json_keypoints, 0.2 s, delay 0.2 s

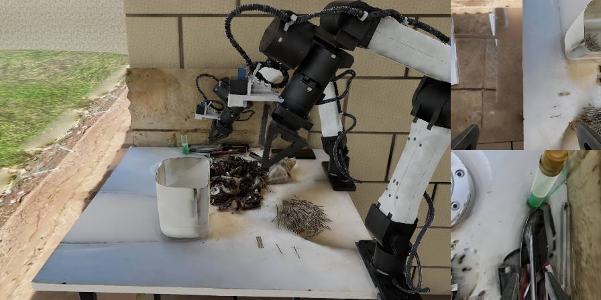R 428 -395 64, 58 -7 -81, 6 -99 12, 25. L 274 276 300, 48 2 -88, 1 -100 -1, 94. Camera 316 879 546, 4 -92 -38, -100 -5 0
{"right": {"points": [358.7, -386.4, 161.1, 426.7, -372.5, 60.7, 429.4, -416.6, 66.3]}, "left": {"points": [216.5, 274.2, 405.4, 274.3, 219.2, 299.2, 273.2, 333.2, 300.8]}}

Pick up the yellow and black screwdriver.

{"right": {"points": [363.9, -391.6, 163.5, 435.1, -377.5, 65.4, 438.0, -421.2, 71.2]}}
